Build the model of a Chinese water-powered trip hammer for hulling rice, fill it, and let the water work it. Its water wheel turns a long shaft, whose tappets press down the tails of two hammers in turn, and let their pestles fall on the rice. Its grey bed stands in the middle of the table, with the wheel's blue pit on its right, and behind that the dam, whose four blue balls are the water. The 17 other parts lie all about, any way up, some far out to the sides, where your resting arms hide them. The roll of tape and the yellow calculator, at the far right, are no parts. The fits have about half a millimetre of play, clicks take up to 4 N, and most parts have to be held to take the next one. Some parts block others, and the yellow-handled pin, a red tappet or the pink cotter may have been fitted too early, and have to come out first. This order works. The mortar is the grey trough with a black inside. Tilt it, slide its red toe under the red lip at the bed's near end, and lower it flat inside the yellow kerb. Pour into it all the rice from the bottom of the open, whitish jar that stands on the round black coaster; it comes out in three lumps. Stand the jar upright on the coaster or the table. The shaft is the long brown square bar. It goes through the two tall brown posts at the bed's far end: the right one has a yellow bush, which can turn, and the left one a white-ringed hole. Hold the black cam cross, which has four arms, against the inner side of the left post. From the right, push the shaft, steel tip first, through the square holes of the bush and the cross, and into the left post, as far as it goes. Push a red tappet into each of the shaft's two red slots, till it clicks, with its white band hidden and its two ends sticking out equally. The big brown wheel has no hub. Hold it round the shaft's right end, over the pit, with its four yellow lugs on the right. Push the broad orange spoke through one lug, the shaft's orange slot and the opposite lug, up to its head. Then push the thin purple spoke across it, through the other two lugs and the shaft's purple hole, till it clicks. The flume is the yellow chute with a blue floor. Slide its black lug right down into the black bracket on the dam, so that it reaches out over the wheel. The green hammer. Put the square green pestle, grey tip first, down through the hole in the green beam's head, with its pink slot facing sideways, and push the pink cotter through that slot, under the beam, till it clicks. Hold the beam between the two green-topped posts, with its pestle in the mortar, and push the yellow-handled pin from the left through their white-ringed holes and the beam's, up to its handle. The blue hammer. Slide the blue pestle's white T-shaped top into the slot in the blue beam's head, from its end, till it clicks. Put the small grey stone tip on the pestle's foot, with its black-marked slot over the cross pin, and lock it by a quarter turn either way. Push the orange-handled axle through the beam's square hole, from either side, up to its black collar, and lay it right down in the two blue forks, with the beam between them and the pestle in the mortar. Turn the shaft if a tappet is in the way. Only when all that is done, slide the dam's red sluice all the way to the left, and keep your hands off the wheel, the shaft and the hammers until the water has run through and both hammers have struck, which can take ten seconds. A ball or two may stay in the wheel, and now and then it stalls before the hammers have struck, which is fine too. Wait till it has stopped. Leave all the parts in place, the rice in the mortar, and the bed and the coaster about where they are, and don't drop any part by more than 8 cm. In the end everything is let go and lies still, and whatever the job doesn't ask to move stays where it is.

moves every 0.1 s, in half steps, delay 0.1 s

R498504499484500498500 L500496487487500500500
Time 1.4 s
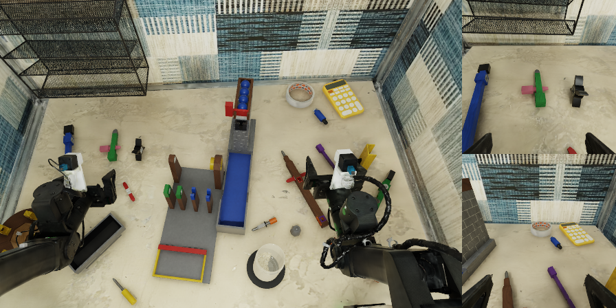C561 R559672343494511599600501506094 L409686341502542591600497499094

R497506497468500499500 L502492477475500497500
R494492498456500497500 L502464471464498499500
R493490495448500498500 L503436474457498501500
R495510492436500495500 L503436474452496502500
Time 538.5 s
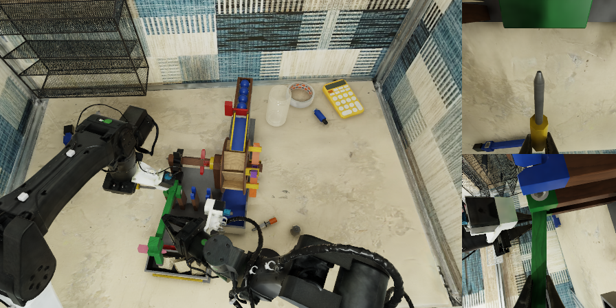C561 R461677307421514559497596474013 L433683329477597504488501401014

R505498491 L514498497
R505498493 L509498499
R503500497 L505498498
L503498497
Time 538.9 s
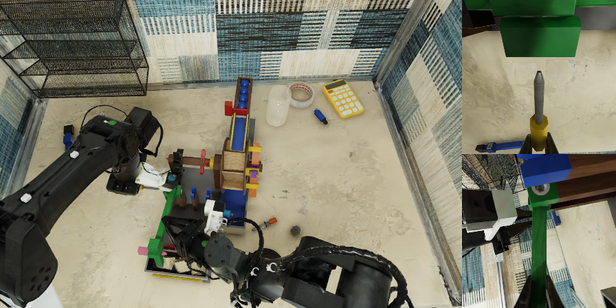C561 R461676305420514558497597474013 L435683329477597505487502401014

R504502501 L503498497
R504502501 L503498497
R504502501 L503498497
R504502501 L501494496
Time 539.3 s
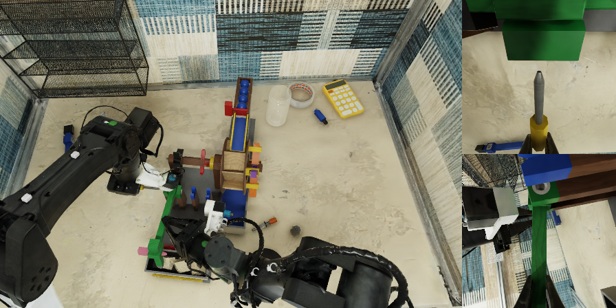C561 R461676305420513558497597474013 L435683329477597505488502401014

R504502501 L501492498
R504502501 L500492500
R504502501 L500494500
R504502501
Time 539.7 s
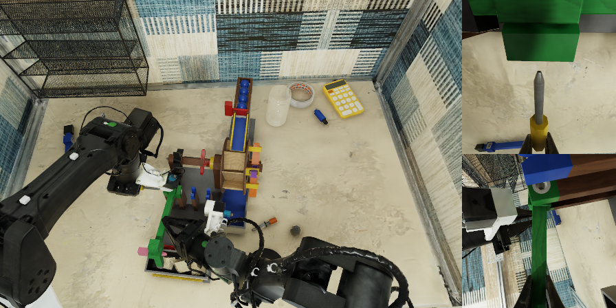C561 R461676305420513558497597474013 L435683329478597506488504401014

R503504503
R503504503
R501504503 L503502499
R501504503 L504502500501500503490
R499504502 L507504498
R499506504 L508506496
R499506504 L504504500
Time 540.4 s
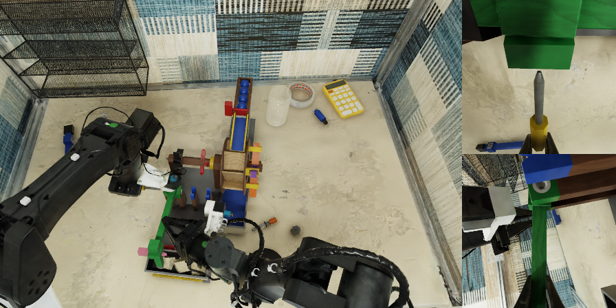C561 R461676305420513558497596474013 L436683328478597507488504401014

R499504504
R499504504
R499504504
R499506504
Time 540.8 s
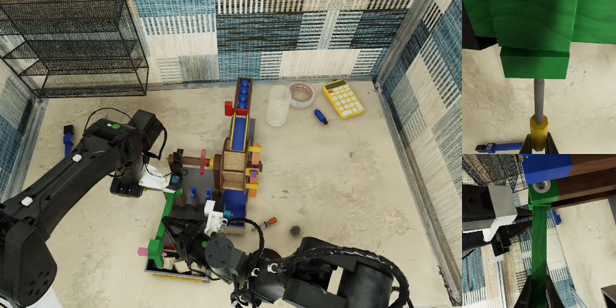C561 R461676305420513558497596474013 L437683328478597507488504401014

R499504502
R499504504
R499504502
R497504503 L501504503
R495506502 L503504503503500503490
R495506502 L504504501
R495506502 L504504501
R495506502 L500506500
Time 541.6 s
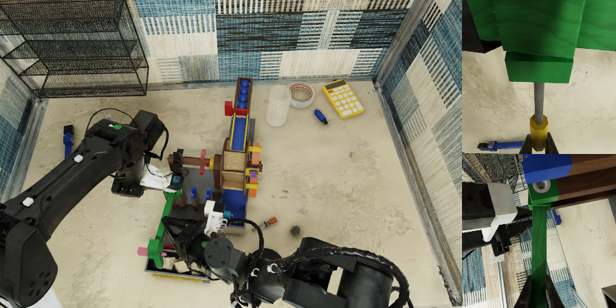C561 R461676305420513558497596474013 L437683329477597508488505401014

R496506500 L498506499
R496506500 L498506499
R496506500 L499506497
R496504500 L497506497
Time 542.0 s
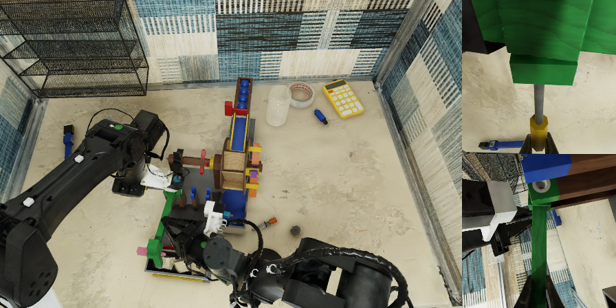C561 R460676305421513559497596474013 L437683329476597509488506401014

R497502497 L499504497
R497500497
R497500497
R495500496
R496500494
R496500494
R497498497
hold
R497498497
R497498497
R497498497
R499498497
R499498497
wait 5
R499496502 L505500498
R500494504 L510498497
R500494504 L516498497
R500494504 L520498499
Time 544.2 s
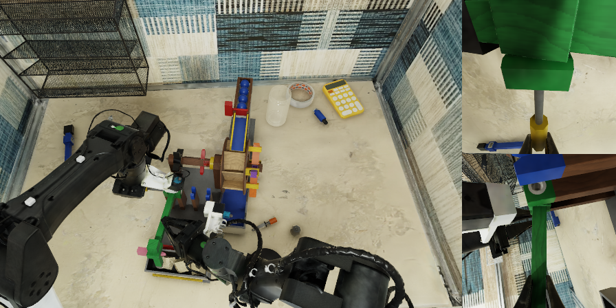C561 R460677305421514559498596474013 L438683328476597508488505401014

R499494502 L517498500
R499494502 L515498499
R499494502 L515500501
R500494500 L515500501
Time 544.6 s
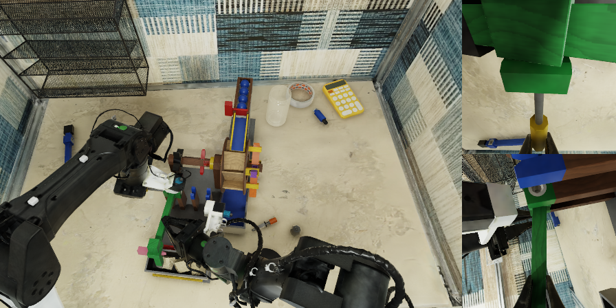C561 R460677306420514559498596474013 L438683328473596508488505401014

R499494502 L516500502
R500494500 L516500502
R500494500 L515500501
R500494500 L513502500
R500494500 L512502502
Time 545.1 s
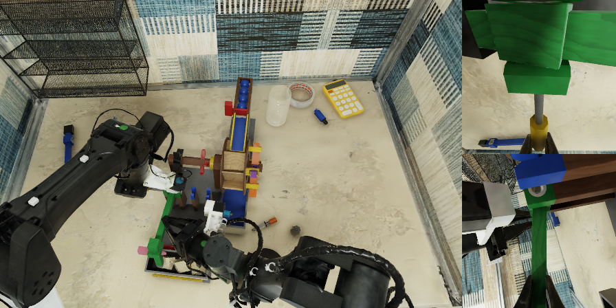C561 R460677306420514559498596474013 L439683328474596508488505401014

R500500500 L500500500500500500490
L500500500
hold
hold
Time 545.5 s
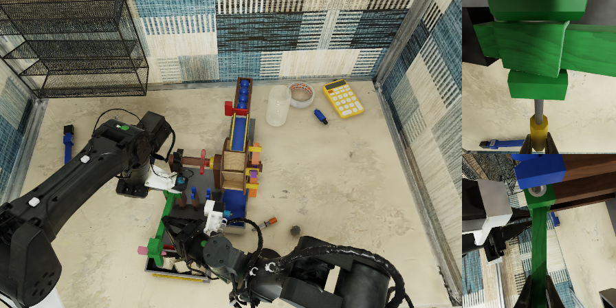C561 R460677306420514559498596474013 L440682328475596508488506401014

L496500500
L491500501
L489498500
L489498500
R499496497 L489500500497498501490
R500492496 L492502499496498499490
R499492497 L494502498
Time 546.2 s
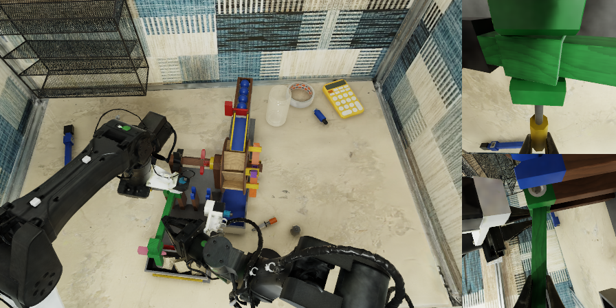C561 R460677306420514559498596474013 L440683328475597508488505401014

R501492498 L496500499
R502492501 L496500499
R500492500 L496500499
R502492501 L496500499
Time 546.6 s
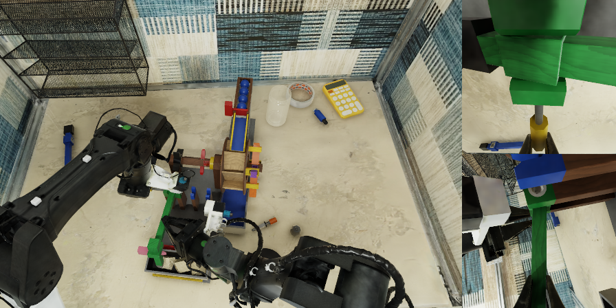C561 R460677306420514559498596474013 L440683328475597508488505401014

R502492501 L496500499
R502492501 L496500500
R502494501 L496500500
R502494501
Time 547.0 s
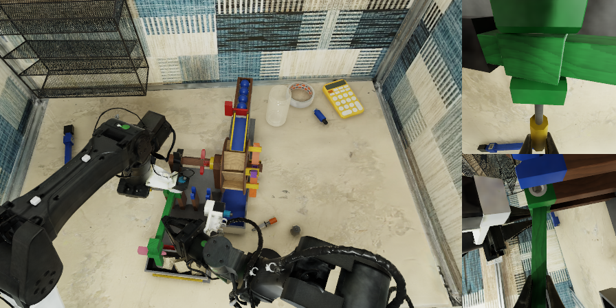C561 R460677306420514559498596473013 L440683328476597507489504401014

R501496503
hold
hold
hold
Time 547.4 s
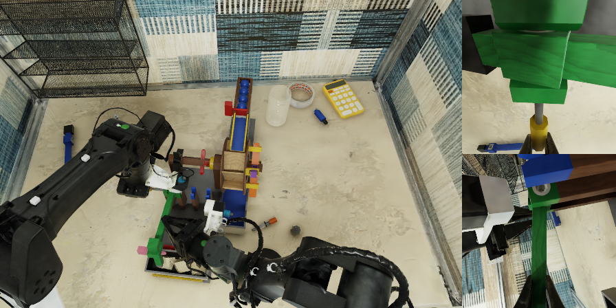C561 R460676306420514559498596474013 L440683328476597507489504401014

hold
L505500498
L512500496
L517500495
L521500495
L523500496
L523500496
L525500495
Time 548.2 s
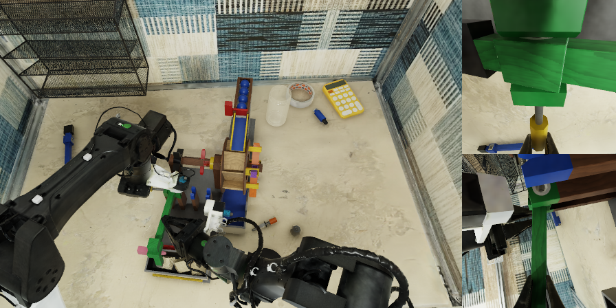C561 R460676306420514559498596474013 L441683328476597506488503401014

L525500495
L523500496
L525502495
L530502494502498494490
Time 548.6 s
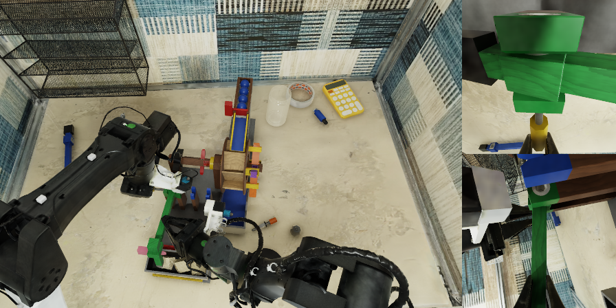C561 R460676306420514559498596474013 L442683328475597506488503401014

L532502495
L536502496502500494490
L540502496502502494490
L542502496503502492490
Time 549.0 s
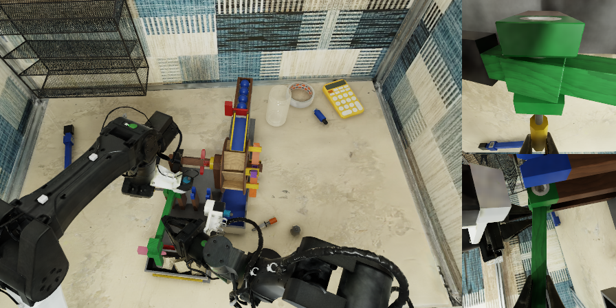C561 R460676306420514559498596473013 L442682328473596506489503401014

L542504496502502490490
L540506496502502490490
L540506496502502490490
L540506496502502490490
L540506496500502489490
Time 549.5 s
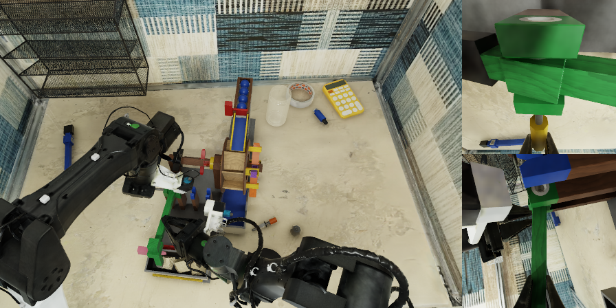C561 R460676306420514559498596473013 L442682328472596507489504401014

L500500500500500500490
L500500500500500500490
L494498500
L491498501
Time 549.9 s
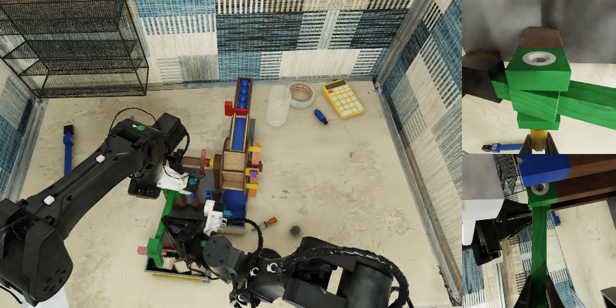C561 R460676306420514559498596473013 L446683327474596507488504401014

L489498500
L489498500
L496500500
L500500500500500500490
L506500500
L511500500
L513500499
L515502499501500498490
L511500500
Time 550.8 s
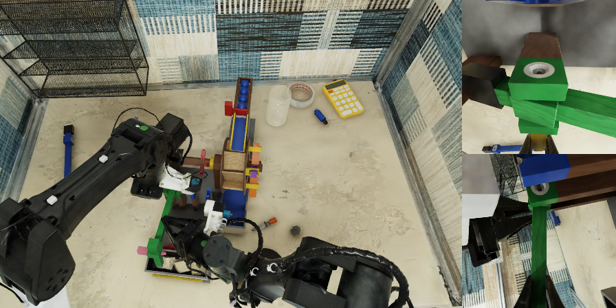C561 R460676306420514559498596473013 L448683327475596507488504401014

L506500502
hold
hold
hold
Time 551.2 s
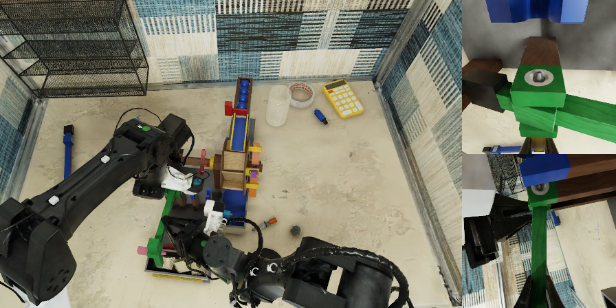C561 R460676306420514559498596473013 L449683327475597507488504401014

hold
R498496499508500501490 L495500502
R498494499515500501490 L489500502501498503490
R498496499519500501490 L489500502
R500498500521500501490 L490500503
R500500500500500500490 L500500500500500500490
R500500500500500500490
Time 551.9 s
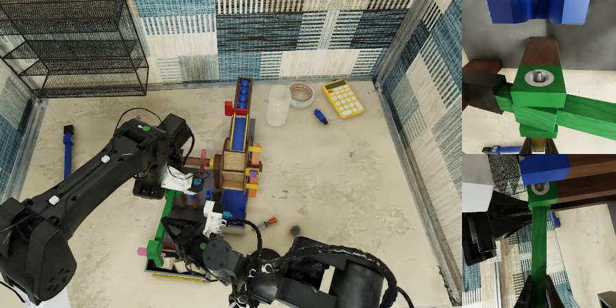C561 R460677305421512560498598478013 L449683327475597507488504401014

hold
hold
R500500500498500499537
R500500500498498499537
R501502498498498499527
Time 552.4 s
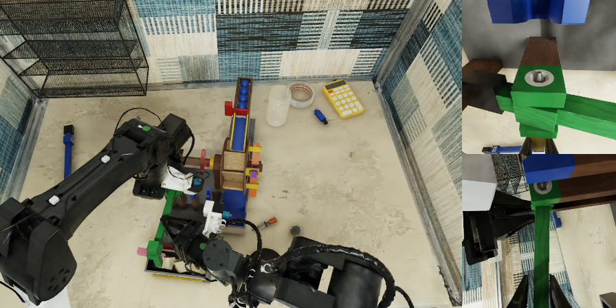C561 R460676306421510560497598479035 L449683327475597507488504401014

R506520496496500494500
R508528496495500492500
R508528496495500492500
R520526486495500492500
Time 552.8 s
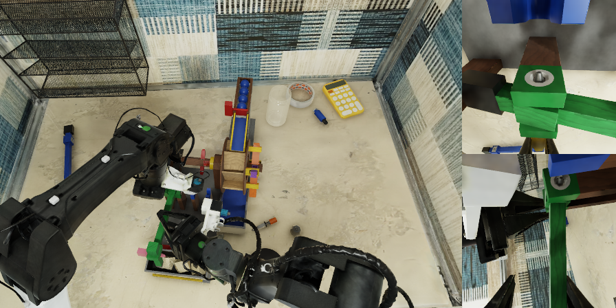C561 R459674306421508560494598480049 L449683327475597507488504401014

R532522478495500492500
R553514466496500488500
R565500462499498487500
R555500467500498487500
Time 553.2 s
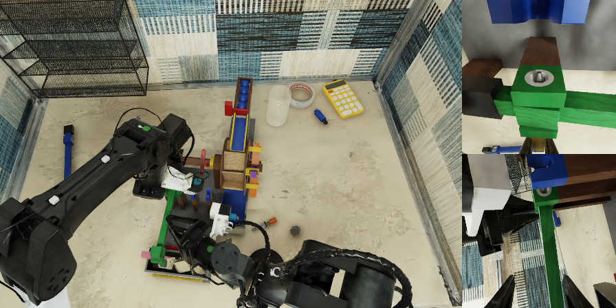C561 R465675303421512560498598478049 L449683327475597507488504401014

R551490483502496482495 L500500500500500500524
R552486498505494476495 L500500500500500500524
R564478505505490470500 L500500500500500500519
R554490505504492472500 L491498501
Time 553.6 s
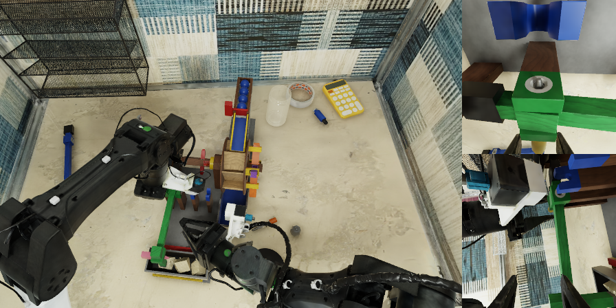C561 R474667301420512559501598481045 L450683327477597507488504401036

R553508500501488462500 L489488496500498506500
R556524497498484452500 L491476490497498508500
R568516500500484449500 L493468485495498507500
R546516498500486460500 L491474484495498507500
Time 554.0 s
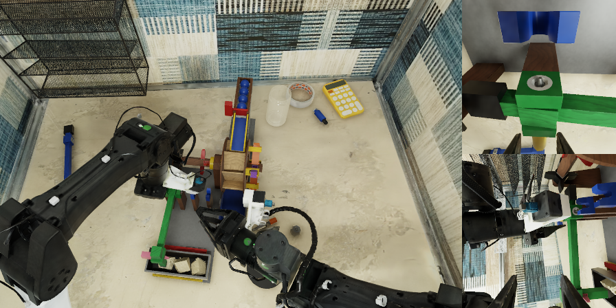C561 R485659304421517559511598487045 L451681327477597507488505401036

R539512497498484459500 L490472488499492504500
R544514503498482454500 L487464495502486501500
R562498510500482455500 L489450502505480498500
R568484512503482456500 L475464510508474495500
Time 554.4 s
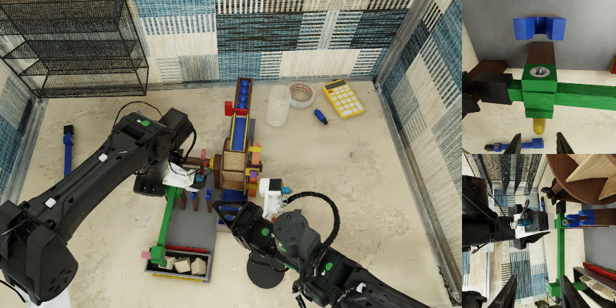C561 R494656306422528556527596490045 L451677327478597508489505401036

R567490510501478456500 L462486511509468493500
R563500508500476453500 L449502511510464491500
R565502509500476455500 L446504514512462490500
R562498510500474455500 L449494517518462487500
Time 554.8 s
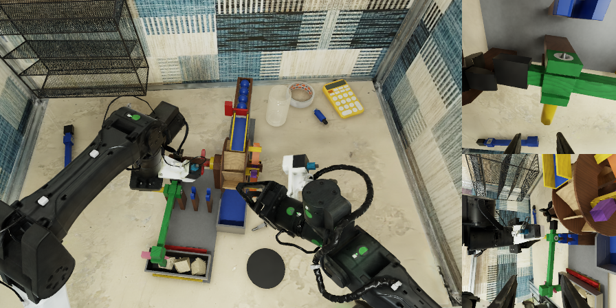C561 R507649313427538556544590496045 L447677329479598507502508400036

R562498512499474457500 L454490519520462486500
R560502516499474457500 L453492519520462486500
R562502517498474459500 L453494519518462485500
R562502517497474461500 L453496519518462485500
